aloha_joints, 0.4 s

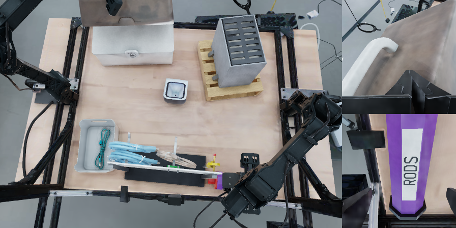R joints 51 118 99 -78 -11 51, -302 -250 98, -2 -22 -97, 100 -3 -1, 77. L joints 53 80 86 -51 17 18, 265 192 307, 36 -65 -67, -88 -47 -1, 0. Camera -307 12 942, 27 2 -96, 5 -100 0
[0.932, 1.401, 1.502, -0.888, 0.300, 0.322, 0.00, 0.887, 2.058, 1.720, -1.359, -0.198, 0.893, 0.97]

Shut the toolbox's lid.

[0.710, 1.171, 1.149, -0.732, 0.149, 0.161, 0.00, 0.887, 2.058, 1.720, -1.359, -0.198, 0.893, 0.98]
